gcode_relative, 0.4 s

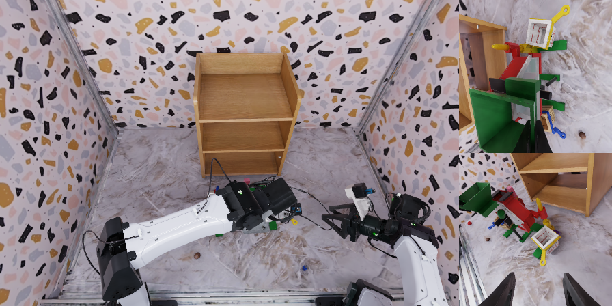R 221 -244 189, 55 73 -40, 65 -68 -34, 50. L 219 -22 223, 52 -16 -84, -86 -7 -51, 3. Camera -127 69 883, 64 -3 -77, -2 -100 2

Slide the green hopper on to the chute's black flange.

T1 G91 G1 X0.0 Y0.0 Z0.0 A0.0 B0.0 C0.0 S50.4
T2 G91 G1 X1.6 Y1.4 Z-3.9 A0.4 B2.0 C0.5 S0.0
